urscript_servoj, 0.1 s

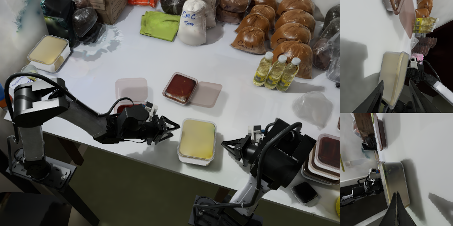R joints -21 99 36 -35 -64 -6, 251 -270 54, 32 85 -42, -17 -38 -91, 0. L joints -55 108 42 39 0 -90, 245 -81 72, 47 -77 -44, 23 -37 90, 49. Camera -240 -196 959, 52 14 -84, 26 -96 1
servoj([-0.3637, 1.7201, 0.6307, -0.6184, -1.1235, -0.1117]) # right
rq_move(255) # right
servoj([-0.9681, 1.8782, 0.7301, 0.6888, 0.0043, -1.5745]) # left
rq_move(120) # left

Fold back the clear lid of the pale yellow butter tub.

servoj([-0.9786, 1.8906, 0.7560, 0.6693, -0.0033, -1.5798]) # left
rq_move(118) # left
